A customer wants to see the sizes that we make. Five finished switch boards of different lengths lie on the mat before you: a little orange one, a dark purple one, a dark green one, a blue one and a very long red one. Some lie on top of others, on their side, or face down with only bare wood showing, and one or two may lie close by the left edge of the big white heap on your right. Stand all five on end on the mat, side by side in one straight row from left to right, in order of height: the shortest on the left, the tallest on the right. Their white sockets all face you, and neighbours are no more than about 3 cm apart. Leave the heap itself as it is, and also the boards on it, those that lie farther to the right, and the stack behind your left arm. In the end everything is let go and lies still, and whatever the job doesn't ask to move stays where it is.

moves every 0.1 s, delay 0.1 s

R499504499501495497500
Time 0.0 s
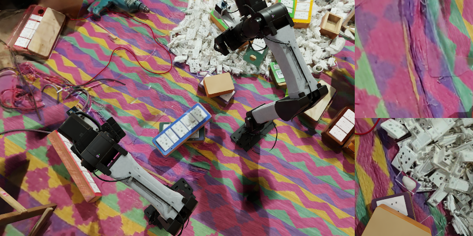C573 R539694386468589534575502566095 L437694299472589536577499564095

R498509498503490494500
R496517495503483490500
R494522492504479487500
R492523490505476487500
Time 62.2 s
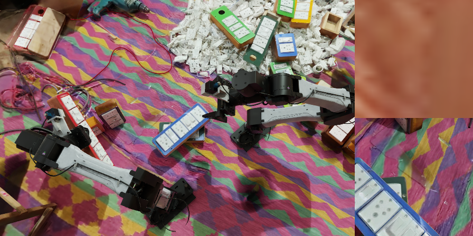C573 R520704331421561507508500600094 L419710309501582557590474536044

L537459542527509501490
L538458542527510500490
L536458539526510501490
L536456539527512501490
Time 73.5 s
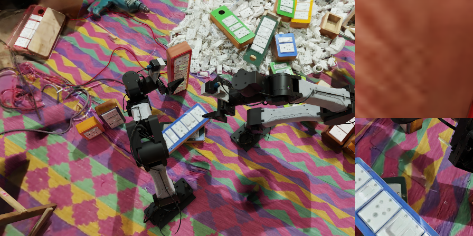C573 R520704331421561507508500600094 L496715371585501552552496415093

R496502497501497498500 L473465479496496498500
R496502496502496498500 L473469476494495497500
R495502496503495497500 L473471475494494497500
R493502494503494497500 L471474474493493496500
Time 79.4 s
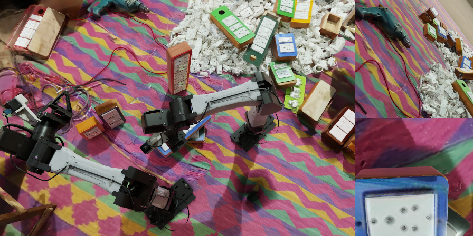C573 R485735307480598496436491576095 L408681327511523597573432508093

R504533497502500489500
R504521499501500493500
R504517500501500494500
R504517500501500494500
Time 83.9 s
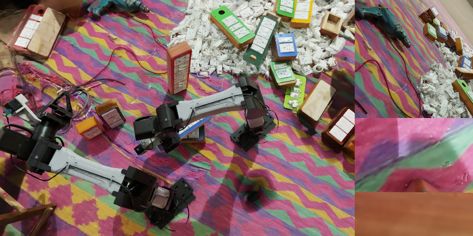C573 R483734310483599504445487582081 L408682327511523597573432508093

R468439518504513533490
R467441519504513534490
R467441520503514536490
R468441520503514536490
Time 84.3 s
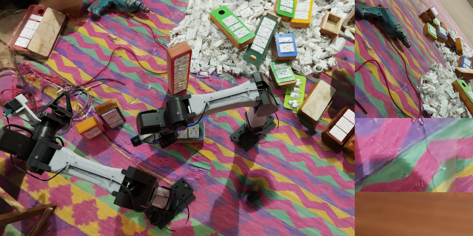C573 R478724314463593510458474587081 L408682327511523597573432508093

R467439520503515536490
R466436521503515538490
R467435522503515539490
R469433522503516539490
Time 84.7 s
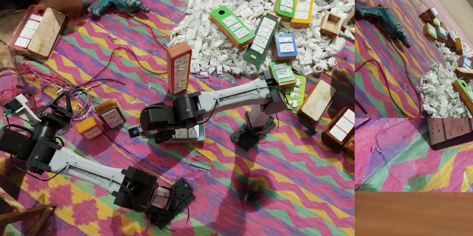C573 R473717318447583519475463590081 L408682327511523597573432508093

R469430522503516540490
R469427523503517541490
R472426524502517541490
R477432519501514535490
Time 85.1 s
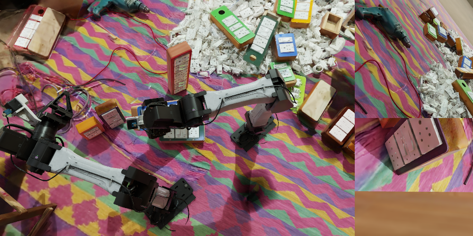C573 R468711323434569529494456590081 L408682327511523597573433508093

R479430519501514536490
R481429521501515538490
R482427523501517540490
R485430519500514536490
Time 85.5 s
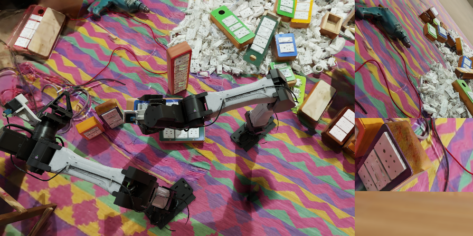C573 R464707327427557538511454588081 L408682327511523597573433508093

R487427520500515538490
R489426522500516539490
R492427526500518541490
R494430521499515536490
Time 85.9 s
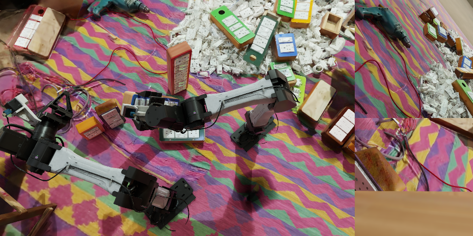C573 R460703331423543548527455585081 L408682327511523597573433508093

R497429523499516538490
R500431525498518539490
R503435529498521541490
R507442531498522540490
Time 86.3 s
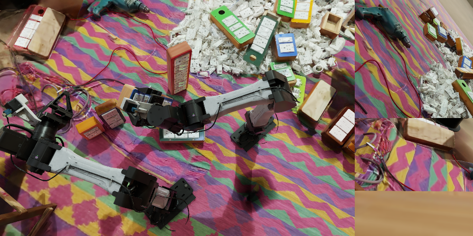C573 R459699335423529557544459580081 L408682327511523597573433508093

R509448532497522539490
R513460533496522537490
R515469534495523536490
R520482532494523534490
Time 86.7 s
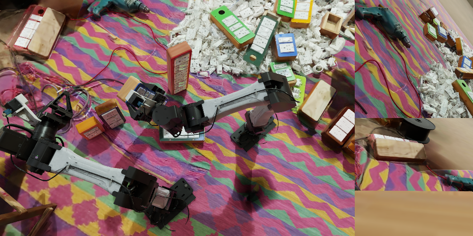C573 R462698341429514569563469571081 L408682327511523597573433508093

R522488527494522532490
R521483522494518529490
R519479517495515527490
R518477513495512526490
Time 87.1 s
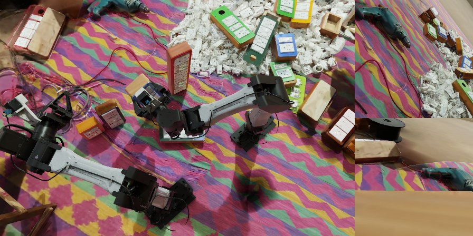C573 R467705346439508579576477561081 L408682327511523597573433508093

R517480510495511523490
R515483508495509520490
R512482507496508519490
R511482507496507518490
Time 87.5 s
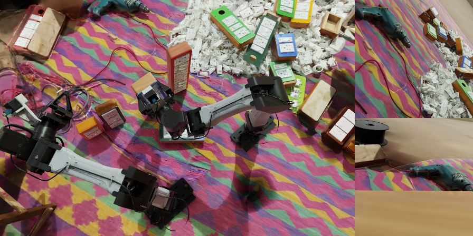C573 R471708349445505583582483555081 L408682327511523597573433508093

R509482505496506517490
R508482504496505517490
R507482503496505516490
R507483503497504516490
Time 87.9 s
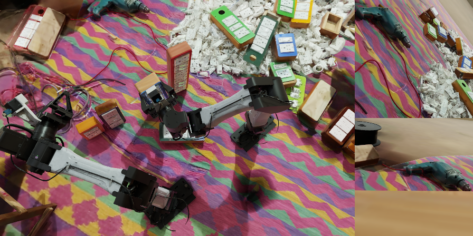C573 R473709350447504585584486553081 L408682327511523597573433508093

R505481502497504515490
R503480501497503514490
R502477501497502514490
R501477500497502514490
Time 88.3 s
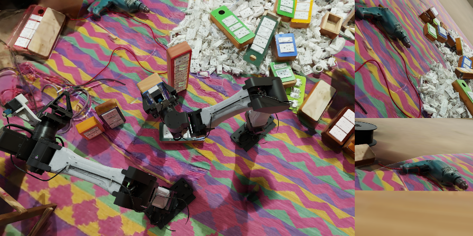C573 R474710350449504586585487551081 L408682327511523597573433508093

R501477500498502514490
R501477500498502513490
R501478500498502512490
R500482500498501510490
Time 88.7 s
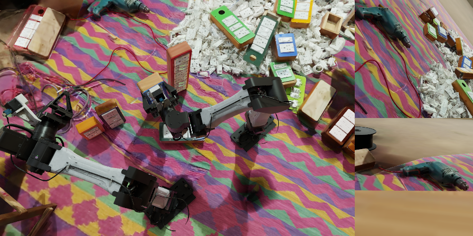C573 R475708350450502586586492550081 L408682327511523597573433508093

R499484500499500508490
R498486500499500507490
R498488500499500504490
R498491500
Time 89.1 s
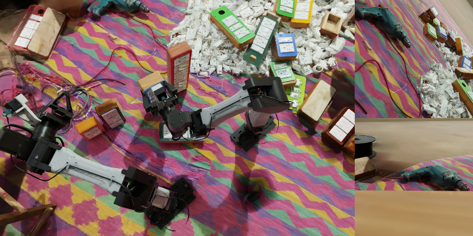C573 R475705350451500587587498549081 L408682327511523597573433508093

R499495500
hold
hold
hold
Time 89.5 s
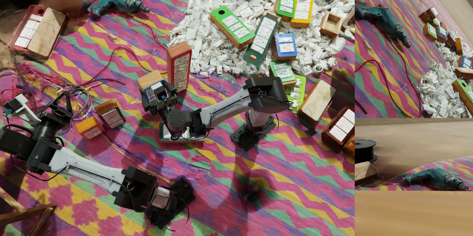C573 R474704350451499587587499549081 L408682327511523597573433508093

R501501503
R501502505
R501503508
R501505510
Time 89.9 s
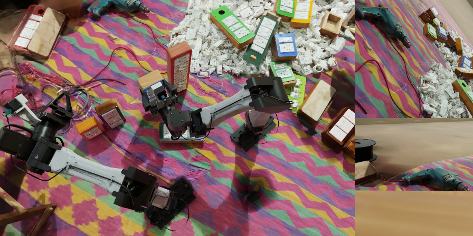C573 R475704350451500587587498549081 L408682327511523597573433508093

R502506511
R502507511
R502508510
R502510510
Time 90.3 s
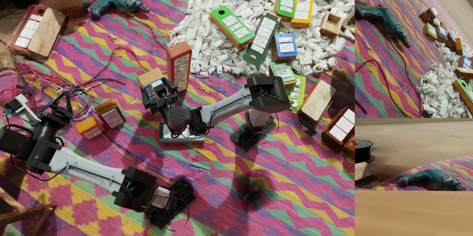C573 R475704352452499587587499548081 L408682327511523597573433508093

R502512511
R503512512
R503512512
R502511511500498501490
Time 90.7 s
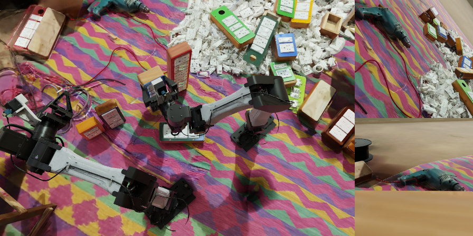C573 R475705355452500588588497548081 L408682327511523597573433508093

R502511510
R502511510
R502512510
R502513510
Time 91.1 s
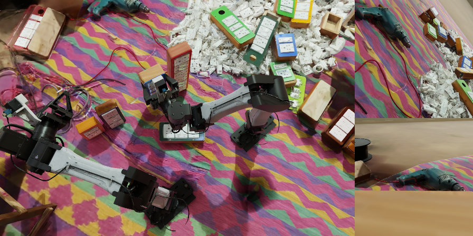C573 R475706357451500587587498549081 L408682327511523597573433508093

R502514510
R501515510
R501515509
R500517507
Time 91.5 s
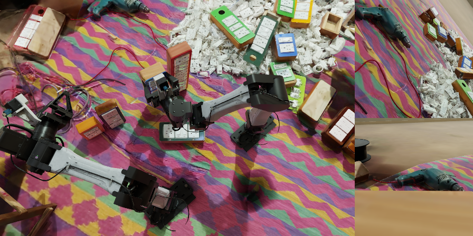C573 R476707360452499587587499548081 L408682327511523597573433508093

R500520504
R499522503
R499523503
R499525503501498498490
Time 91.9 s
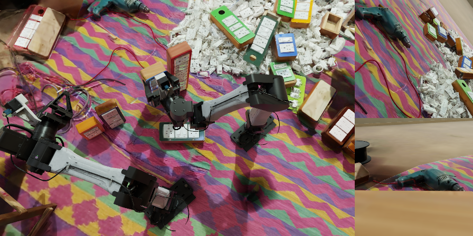C573 R476708360451499587587500549081 L408682327511523597573433508093

R499525503501498498490
R499524503
R499520503501499497490
R499517503
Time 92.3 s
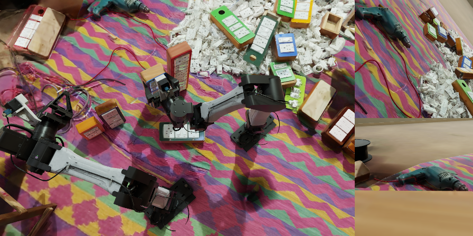C573 R476711360451498587587501549081 L408682327511523597573433508093

R500516503501499497490
R500516504501499497490
R500517504501499497490
R500515503501499497490
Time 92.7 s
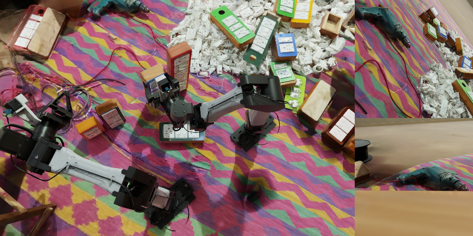C573 R476712361451499587587500549081 L408682327511523597573433508093

R500509501
R499505500
R499505500
R499505500
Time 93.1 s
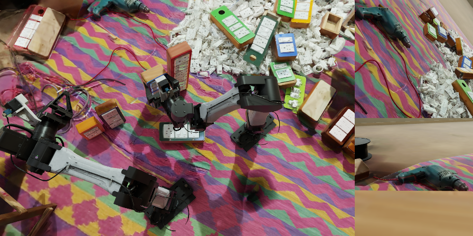C573 R476713361450498587587500550081 L408682327511523597573433508093

R499505500
R500505500
R500505500
R500505500
R500505500
R500505500
R500505500
R500505500
R500505500
R500505500499500498514
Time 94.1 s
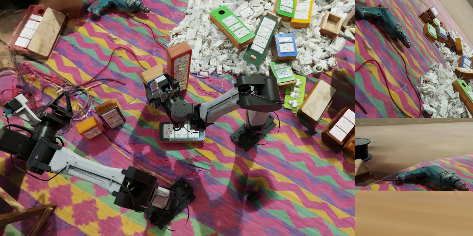C573 R476713361450498587587500550081 L408682327511523597573433508093

R500505500499500498508
R500505500499500498507
hold
R501494500
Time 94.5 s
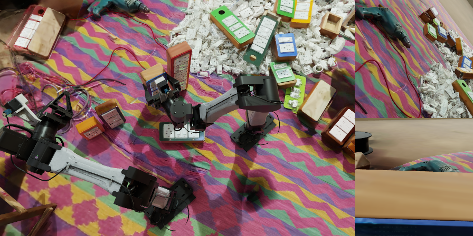C573 R476716361449500586586497551089 L408682327511523597573433508093

R501492500
R501492500
R501488500501501499500
R501484500501501496500
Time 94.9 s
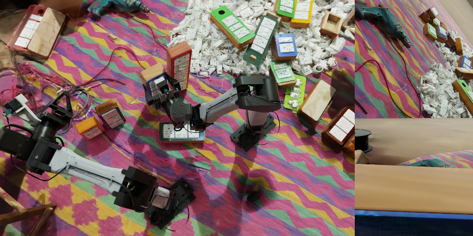C573 R476717361449501586586496551089 L408682327511523597573433508093

R501471500501501495500
R500456500501501496500
R500442498500500497500
R500437497500499496500
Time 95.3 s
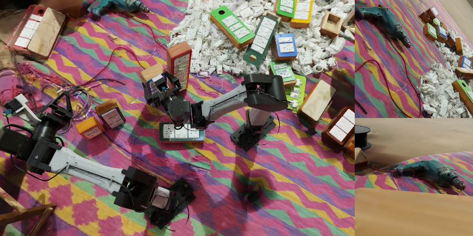C573 R476705361449503586586492551089 L408682327511523597573433508093

R501444489499496494500
R500454482498494492500
R501472474496490487500
R500484466495485484500
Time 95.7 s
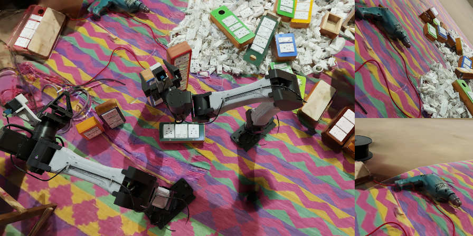C573 R476691358447506585584490553089 L408682327511523597573433508093

R503497463493482483500
R505505463492482483500
R507512464491482483500
R507516465490482483500
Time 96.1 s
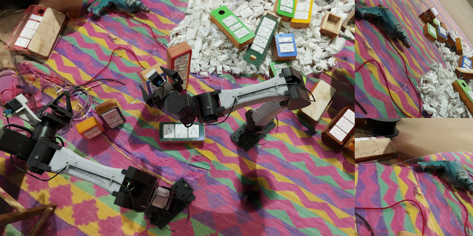C573 R476693347436522573571481568089 L408682327511523597573433508093

R509519467490483483500
R510519468489483484500
R510520469489484484500
R511520470488484484500
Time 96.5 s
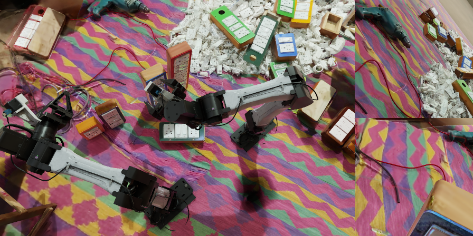C573 R478702339432543559554475580089 L408682327511523597573433508093

R509519471488485484500
R508520472488485484500
R506522474488485484500
R505527475488485482500
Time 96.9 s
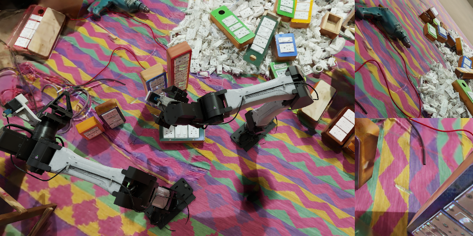C573 R482711331435563542536478591089 L408682327511523597573433508093

R504531477488486481500
R503532479489486481500
R502531484489487481500
R501528486490487482500
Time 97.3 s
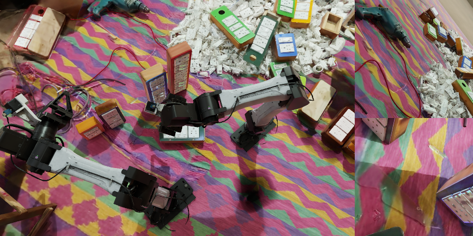C573 R483722326444578528523483596089 L408682327511523597573433508093

R500527487490487483500
R500528487490487483500
R501527489491488484500
R500523490491489485500
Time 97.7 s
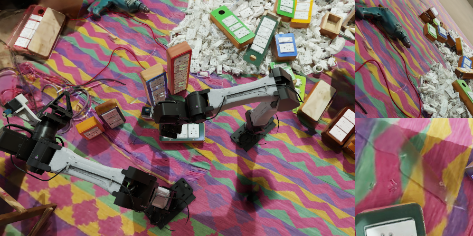C573 R484732324458590515512490599089 L408682327511523597573433508093

R500518491493490488500
R499508493495492493500
R499507493496492494500
R499505495496493495500
